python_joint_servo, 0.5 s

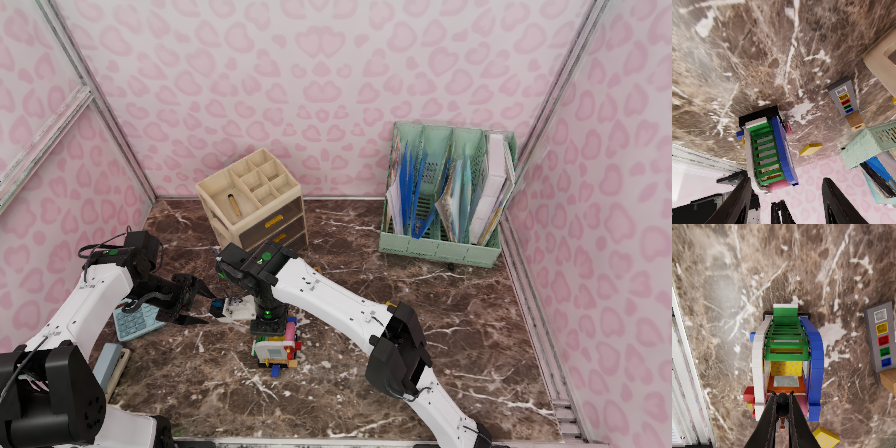R joints 60 130 132 -86 -3 -30, 227 93 163, 0 12 -99, 100 -1 0, 12. L joints 8 85 65 -67 33 -68, 271 246 153, 11 -54 -84, 95 -20 25, 53. Camera -103 -57 912, 63 2 -77, 1 -100 -1
right.servo_j([1.041, 2.270, 2.306, -1.508, -0.055, -0.525])
right.gripper.move(0.012)
left.servo_j([0.135, 1.492, 1.138, -1.162, 0.581, -1.179])
left.gripper.move(0.053)

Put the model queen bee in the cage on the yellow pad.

right.servo_j([1.042, 2.254, 2.279, -1.469, -0.047, -0.524])
right.gripper.move(0.010)
